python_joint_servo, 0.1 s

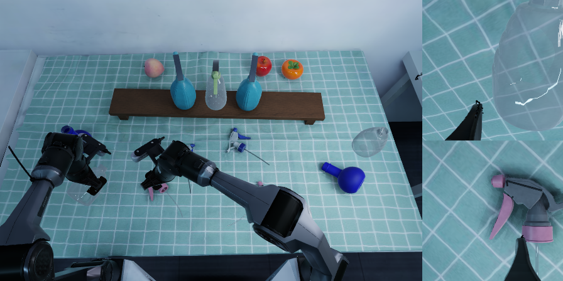R joints 56 124 -105 8 58 13, 260 140 101, 8 30 -95, 64 -75 -18, 46. L joints 5 86 -58 15 69 27, 248 369 121, -5 27 -96, -51 -83 -21, 98. Camera 22 -18 857, 43 1 -90, -1 -100 -2
right.servo_j([0.971, 2.164, -1.840, 0.138, 1.004, 0.221])
right.gripper.move(0.046)
left.servo_j([0.085, 1.505, -1.012, 0.263, 1.204, 0.464])
left.gripper.move(0.098)

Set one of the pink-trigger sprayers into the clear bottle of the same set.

right.servo_j([0.972, 2.173, -1.838, 0.147, 1.019, 0.214])
right.gripper.move(0.045)
left.gripper.move(0.100)
